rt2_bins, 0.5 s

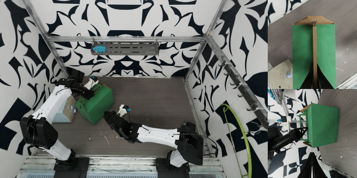R 235 97 239, 71 62 -34, -22 -27 -94, 0. L 384 216 214, 37 -25 -89, -55 -84 1, 6. Camera -114 -63 914, 62 0 -78, 1 -100 1

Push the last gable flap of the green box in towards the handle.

0 128 128 128 128 129 128 255 128 128 128 128 128 128 255
